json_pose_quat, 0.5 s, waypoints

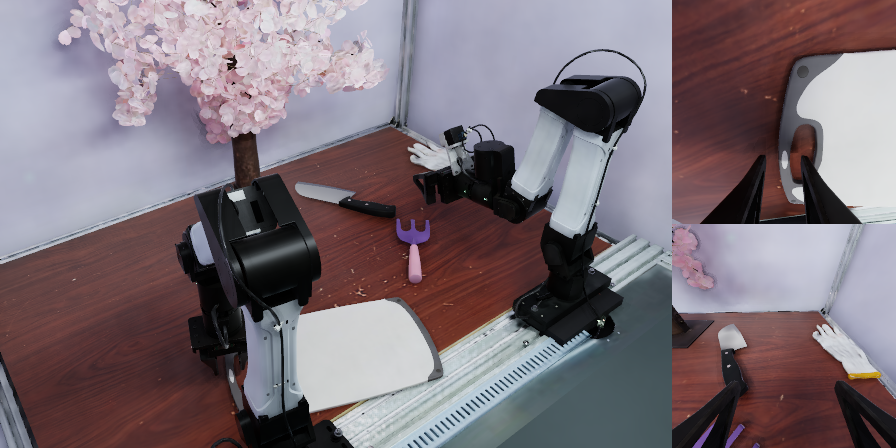R 353 -314 112, 97 -11 -23, -10 -99 5, 95. L 215 272 25, 2 0 -100, -34 -94 0, 37. Camera -429 535 788, 65 -48 -58, -60 -80 0
{"right": {"position": [0.353, -0.314, 0.112], "rotation": [0.051, 0.783, -0.026, 0.620], "gripper": 0.095}, "left": {"position": [0.215, 0.272, 0.025], "rotation": [0.000, 0.985, -0.174, 0.008], "gripper": 0.037}}

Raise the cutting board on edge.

{"left": {"position": [0.208, 0.274, 0.008], "rotation": [-0.002, 0.985, -0.175, -0.008], "gripper": 0.036}}
